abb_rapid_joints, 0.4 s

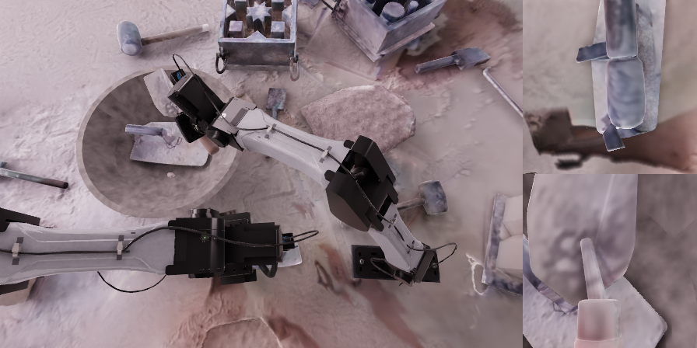R joints 59 135 116 -28 2 22, 325 222 150, 38 57 -73, 64 -73 -23, 24. L joints -85 77 59 -65 1 -4, 18 65 158, -1 -13 -99, -99 -16 3, 84. Camera 19 12 762, 27 3 -96, 5 -100 -2
T_ROB_R: MoveAbsJ [59.2,134.9,116.5,-28.4,2.2,22.2], vmax, fine, tool0;
T_ROB_R: g_MoveTo 24.4;
T_ROB_L: MoveAbsJ [-85.1,77.0,59.5,-64.8,1.2,-4.5], vmax, fine, tool0;
T_ROB_L: g_MoveTo 83.8;

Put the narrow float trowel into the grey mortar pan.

T_ROB_R: MoveAbsJ [59.6,136.8,119.0,-29.6,3.7,22.7], vmax, fine, tool0;
T_ROB_R: g_MoveTo 0.0;
T_ROB_L: MoveAbsJ [-87.7,78.5,62.5,-64.0,-1.3,-8.4], vmax, fine, tool0;
T_ROB_L: g_MoveTo 84.4;
